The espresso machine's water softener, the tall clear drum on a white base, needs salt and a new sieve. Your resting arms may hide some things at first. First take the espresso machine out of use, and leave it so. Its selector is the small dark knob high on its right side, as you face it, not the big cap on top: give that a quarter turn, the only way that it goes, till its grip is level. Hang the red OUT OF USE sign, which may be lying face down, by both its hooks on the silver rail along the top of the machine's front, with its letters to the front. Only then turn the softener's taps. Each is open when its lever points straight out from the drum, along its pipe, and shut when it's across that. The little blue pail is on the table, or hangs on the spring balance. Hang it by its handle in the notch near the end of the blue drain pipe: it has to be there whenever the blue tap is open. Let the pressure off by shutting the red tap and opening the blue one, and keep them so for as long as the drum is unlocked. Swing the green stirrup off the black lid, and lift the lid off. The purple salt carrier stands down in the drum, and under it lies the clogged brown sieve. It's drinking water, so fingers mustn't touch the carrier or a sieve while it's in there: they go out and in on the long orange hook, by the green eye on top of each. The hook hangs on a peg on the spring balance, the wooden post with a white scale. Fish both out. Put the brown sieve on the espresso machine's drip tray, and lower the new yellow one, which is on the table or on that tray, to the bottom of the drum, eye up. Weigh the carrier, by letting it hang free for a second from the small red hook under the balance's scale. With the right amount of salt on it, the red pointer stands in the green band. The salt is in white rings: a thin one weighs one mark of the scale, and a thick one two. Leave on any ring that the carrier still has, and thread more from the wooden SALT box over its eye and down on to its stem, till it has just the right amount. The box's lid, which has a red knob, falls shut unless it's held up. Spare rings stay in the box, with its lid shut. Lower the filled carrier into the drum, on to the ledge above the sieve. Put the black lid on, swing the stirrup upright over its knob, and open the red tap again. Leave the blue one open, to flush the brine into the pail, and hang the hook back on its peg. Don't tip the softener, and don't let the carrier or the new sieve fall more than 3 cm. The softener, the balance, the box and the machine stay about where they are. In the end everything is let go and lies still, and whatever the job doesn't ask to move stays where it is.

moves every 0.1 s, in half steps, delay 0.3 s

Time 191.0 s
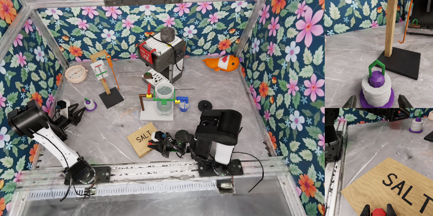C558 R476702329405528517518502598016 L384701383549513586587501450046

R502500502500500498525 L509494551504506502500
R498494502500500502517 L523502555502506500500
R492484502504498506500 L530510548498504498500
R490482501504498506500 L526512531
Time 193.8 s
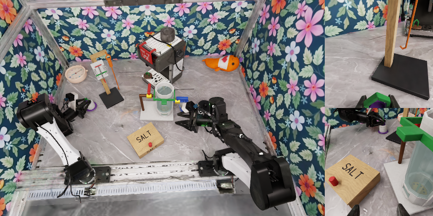C558 R510682354409534524527504596039 L391702394553513584585501447024

R537474516510482509500
R536478508508480508500
R540476510510482509500
R552472533508486508500
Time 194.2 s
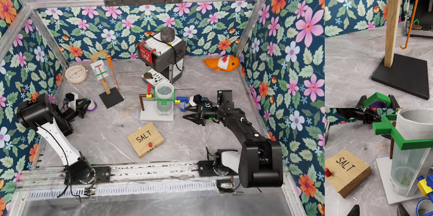C558 R519681361409536521524503597039 L391702394553513584585501447024

R535474516509488511500
R527478515506486508500 L504502496498500498490
R527482525504486504500 L506504492496500496490
R541486552504488498500 L509506486494498496490
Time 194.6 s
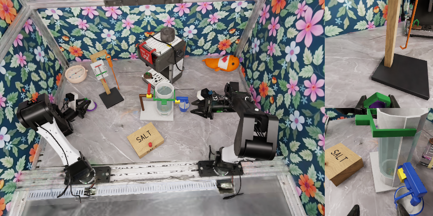C558 R528680368409538518520502598039 L391702394553513584585500447024

R535496564502486494500 L509490486494498496490
R521502563500482492500 L509472486494498496490
R509504563498482492500 L509458488494498496490
R501508564495484490500 L515444489500490500490
